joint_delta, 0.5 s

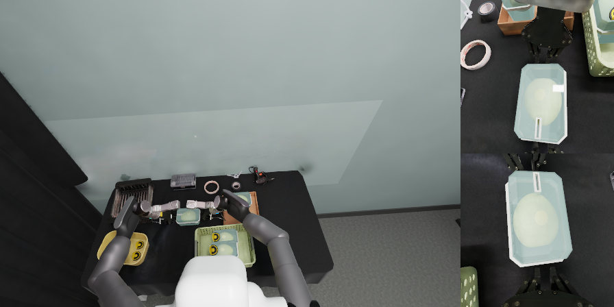R joints 69 -4 -92 -37 33 21 37, 553 125 50, 22 51 -83, 97 -12 19, 14. L joints -53 44 60 -56 -8 0 -63, 552 285 48, 23 -50 -83, -97 -13 -19, 13. Camera -86 -53 1283, 67 0 -75, -4 -100 -3

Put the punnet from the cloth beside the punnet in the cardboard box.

R543549518399515563507499 L471528492416486569470499
